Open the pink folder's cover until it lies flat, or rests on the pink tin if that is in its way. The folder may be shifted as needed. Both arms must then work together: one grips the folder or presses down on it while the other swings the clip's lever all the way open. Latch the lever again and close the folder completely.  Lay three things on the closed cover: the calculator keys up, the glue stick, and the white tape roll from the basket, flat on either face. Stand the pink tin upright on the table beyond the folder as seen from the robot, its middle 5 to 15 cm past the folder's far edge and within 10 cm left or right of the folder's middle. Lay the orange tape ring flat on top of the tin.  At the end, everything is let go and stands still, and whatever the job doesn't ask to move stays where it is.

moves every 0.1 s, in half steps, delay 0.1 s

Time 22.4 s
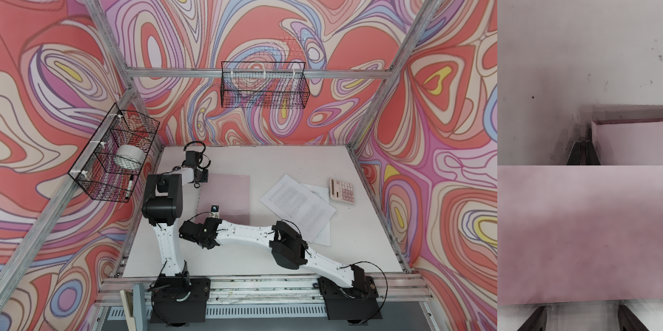C551 R465715332492587548600508501057 L440715408502587550600501495005

R511502534509508495500 L510510497497506498500
R511504531508506496500 L509508495497506498500
R512502530508506496500 L508508496497506498500
R512502530508506496500 L508508496497506498500
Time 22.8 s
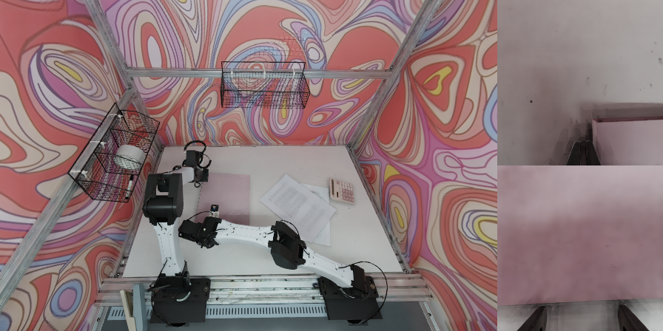C551 R465715333493587549600507500057 L440715408502587550600501494005

R510502526507506498500 L507508498
R506502518506504499500 L504506498
R502502507
hold
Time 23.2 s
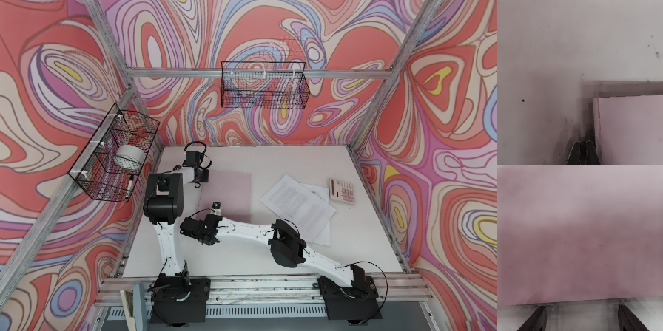C551 R466715336495586551600507498057 L441716408504587548600500492005

hold
hold
R500502497
R501502496
